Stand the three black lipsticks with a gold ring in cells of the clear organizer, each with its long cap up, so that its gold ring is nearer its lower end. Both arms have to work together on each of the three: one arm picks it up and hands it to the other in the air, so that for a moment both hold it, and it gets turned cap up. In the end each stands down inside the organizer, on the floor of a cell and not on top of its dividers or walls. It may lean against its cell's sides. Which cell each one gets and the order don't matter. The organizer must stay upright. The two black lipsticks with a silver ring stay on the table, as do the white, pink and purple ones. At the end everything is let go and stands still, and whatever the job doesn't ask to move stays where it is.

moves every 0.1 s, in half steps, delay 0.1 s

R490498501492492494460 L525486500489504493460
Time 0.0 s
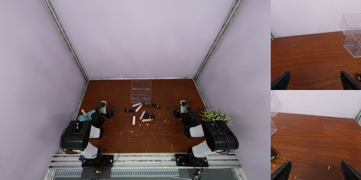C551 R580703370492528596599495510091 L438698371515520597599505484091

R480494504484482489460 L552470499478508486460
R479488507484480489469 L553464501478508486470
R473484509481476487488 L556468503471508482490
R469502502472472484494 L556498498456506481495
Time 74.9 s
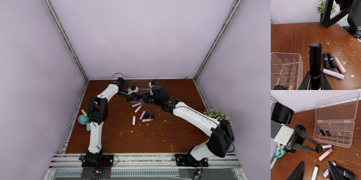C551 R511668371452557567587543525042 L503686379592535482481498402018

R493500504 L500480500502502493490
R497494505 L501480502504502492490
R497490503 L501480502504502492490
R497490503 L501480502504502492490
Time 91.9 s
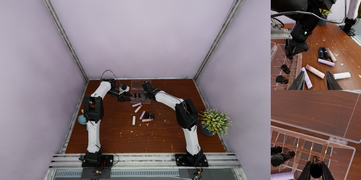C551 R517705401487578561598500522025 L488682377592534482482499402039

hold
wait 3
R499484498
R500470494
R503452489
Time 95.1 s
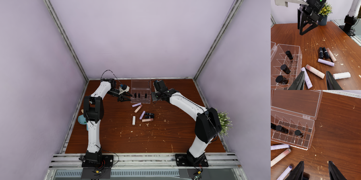C551 R534687386487579560598499522045 L488682377592534482482499402039

R506474487
R506474487
R506474487
R506474487
R505476490
R504486494
hold
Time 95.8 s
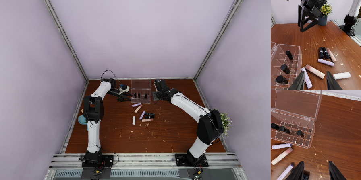C551 R535683385486578561598500522045 L488682377592534482482499402039

R502506499
R502506499
R500506500
R500506500
R500506500
R500506500
R500506500
R500506500
R502506499
R500506500
R500504500
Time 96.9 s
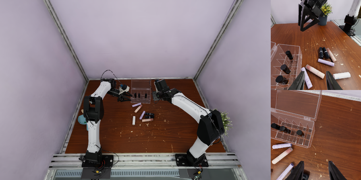C551 R535683384486578561598500522045 L488682377592534482482499402039

hold
hold
hold
hold
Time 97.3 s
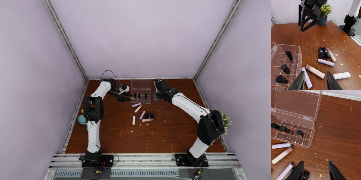C551 R535683384486578561598500522045 L488682377592534482482499402039

hold
hold
hold
hold
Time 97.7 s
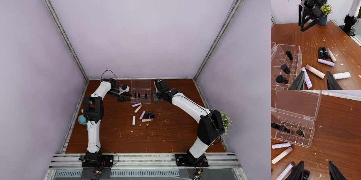C551 R535683384486578561598500522045 L488682377592534482482499402039

hold
hold
hold
hold
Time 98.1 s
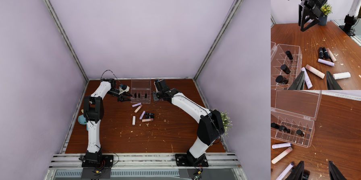C551 R535683384486578561598500522045 L488682377592534482482499402039

done
